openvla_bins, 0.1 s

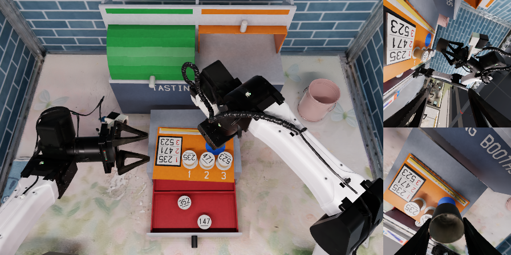R 62 12 733, -14 24 96, 79 -55 26, 56. L -109 45 672, 99 -3 10, 5 -74 -67, 71. Camera 867, -1 -45 -89

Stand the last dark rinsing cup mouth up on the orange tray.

127 127 130 130 126 128 136 128 128 128 128 128 128 195
